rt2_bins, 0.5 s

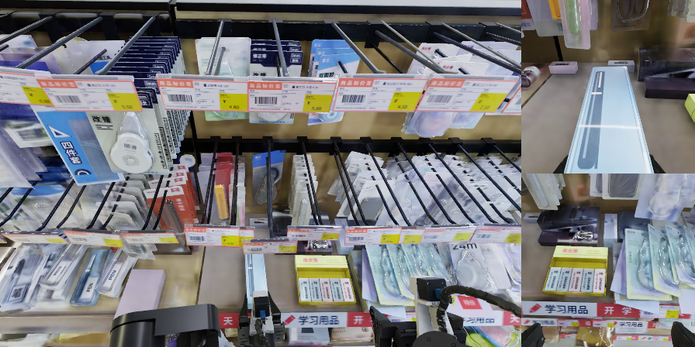R 108 -274 215, 84 -1 -54, 0 -100 2, 93. L 206 -23 51, 99 6 -15, 6 -100 -2, 51. Camera -63 -7 737, 71 -4 -70, -4 -100 2

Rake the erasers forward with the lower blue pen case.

0 128 128 128 128 128 128 0 158 120 137 125 133 131 227
